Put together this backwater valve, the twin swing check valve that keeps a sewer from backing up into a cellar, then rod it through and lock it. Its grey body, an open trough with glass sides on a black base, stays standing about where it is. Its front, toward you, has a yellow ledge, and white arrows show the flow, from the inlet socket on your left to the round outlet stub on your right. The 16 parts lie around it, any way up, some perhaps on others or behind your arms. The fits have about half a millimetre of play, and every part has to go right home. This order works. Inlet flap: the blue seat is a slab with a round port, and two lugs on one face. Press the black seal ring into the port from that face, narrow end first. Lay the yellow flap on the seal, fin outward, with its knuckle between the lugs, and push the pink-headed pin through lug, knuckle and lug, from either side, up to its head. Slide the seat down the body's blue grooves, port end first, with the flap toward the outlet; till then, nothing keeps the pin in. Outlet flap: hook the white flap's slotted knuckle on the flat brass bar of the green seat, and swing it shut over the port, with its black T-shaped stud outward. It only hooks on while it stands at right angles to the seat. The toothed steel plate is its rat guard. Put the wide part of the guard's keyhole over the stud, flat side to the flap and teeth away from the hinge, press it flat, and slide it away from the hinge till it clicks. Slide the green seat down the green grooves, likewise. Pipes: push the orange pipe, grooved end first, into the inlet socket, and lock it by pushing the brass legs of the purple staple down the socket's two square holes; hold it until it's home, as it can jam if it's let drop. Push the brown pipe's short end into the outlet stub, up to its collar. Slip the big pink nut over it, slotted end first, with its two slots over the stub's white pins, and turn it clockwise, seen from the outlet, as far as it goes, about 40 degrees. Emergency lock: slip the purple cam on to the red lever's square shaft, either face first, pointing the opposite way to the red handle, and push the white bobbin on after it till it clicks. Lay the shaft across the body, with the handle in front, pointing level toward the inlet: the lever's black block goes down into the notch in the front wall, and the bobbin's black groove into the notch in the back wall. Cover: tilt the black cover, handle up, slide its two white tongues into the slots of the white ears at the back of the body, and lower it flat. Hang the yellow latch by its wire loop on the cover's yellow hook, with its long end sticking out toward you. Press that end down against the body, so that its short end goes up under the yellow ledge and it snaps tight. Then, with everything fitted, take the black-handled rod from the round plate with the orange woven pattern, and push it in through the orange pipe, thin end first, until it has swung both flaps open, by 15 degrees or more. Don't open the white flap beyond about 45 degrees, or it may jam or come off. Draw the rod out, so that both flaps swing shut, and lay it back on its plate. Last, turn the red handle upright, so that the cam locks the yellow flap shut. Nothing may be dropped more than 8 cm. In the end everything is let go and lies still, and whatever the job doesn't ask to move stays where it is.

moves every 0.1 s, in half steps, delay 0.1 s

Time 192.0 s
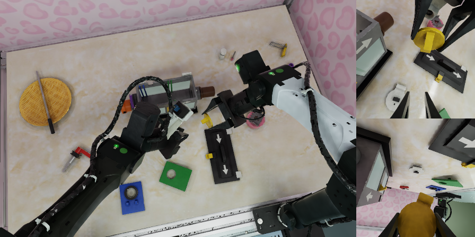C574 R523665294431568477545516412045 L510666287570566528556474421020

R474506489493496515490 L524472525521520484500
R479500490495496515490 L522472522519514485500
R481498490495496515490 L521472520517510487500
R482504487494496513490 L517476519514508488500
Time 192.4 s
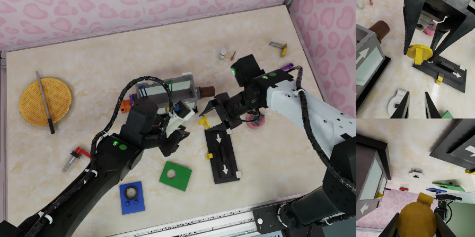C574 R522669294430568477545516412045 L511666288574562526550476417020

R482506487492496513490 L515478517512506488500
R484506487492496513490 L515478517512506490500
R484504487492496513490 L513480517510504490500
R485498485492496513490 L510486514507502493500
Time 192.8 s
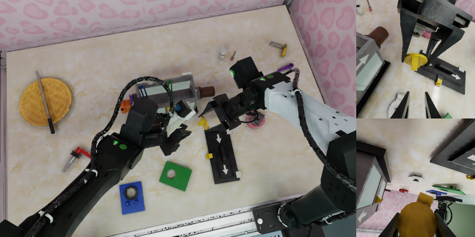C574 R522672294430568477545517412045 L512664289576559527547477415020

R485492485492496513490 L504492509505502497500
R485488485492496513490 L501496504
R485488485492496513490
R485488485492496513490
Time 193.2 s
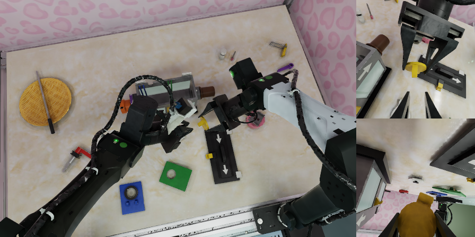C574 R522673294430568477545517412045 L513662291578556527546479414020

R485488483492496513490
R486490485492498511490
R490492488494498509490 L498504498
R495494493495498505490
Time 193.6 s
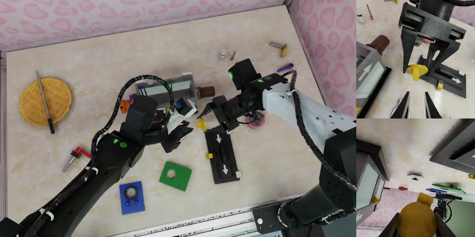C574 R520672293428564475545516412045 L513662291578556528546479414020

R498496498
hold
R500496502
R499496504
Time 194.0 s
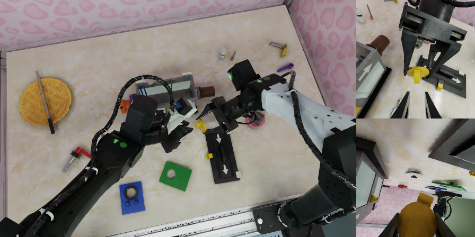C574 R520672292426562474545515412045 L513662291578556528546479414020

R501496504
R499496504
R499496504
R499498504
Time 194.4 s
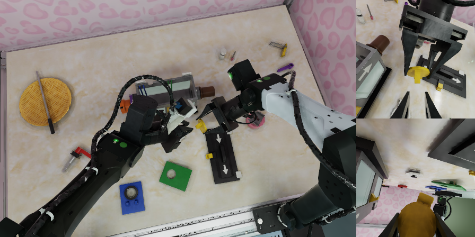C574 R520672292427562473545515412045 L513662291578556528546479414020

hold
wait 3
L512512502500500498500
L521518506
L523518506
